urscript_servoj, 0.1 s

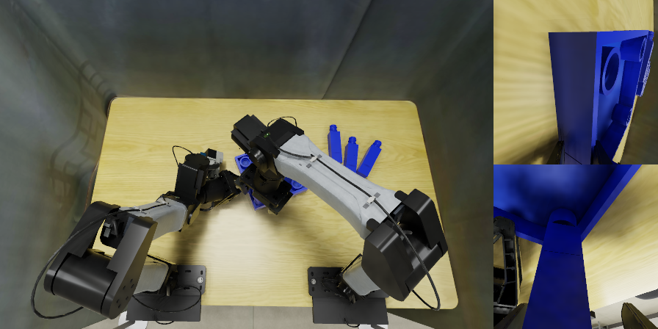R joints 42 100 77 -73 -15 79, 187 -3 105, -25 13 -96, -61 -79 5, 74. L joints -19 90 18 25 36 -56, 250 38 23, 33 -74 -58, 20 -54 81, 23. Camera 39 25 781, 33 1 -94, 1 -100 0
servoj([0.7291, 1.7492, 1.3392, -1.2667, -0.2703, 1.3836]) # right
rq_move(50) # right
servoj([-0.3299, 1.5645, 0.3209, 0.4379, 0.6368, -0.9818]) # left
rq_move(191) # left

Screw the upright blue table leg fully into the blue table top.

servoj([0.8236, 1.7165, 1.4035, -1.2758, -0.0024, 1.4547]) # right
rq_move(51) # right
servoj([-0.3366, 1.5818, 0.3155, 0.4095, 0.6089, -0.9762]) # left
rq_move(195) # left
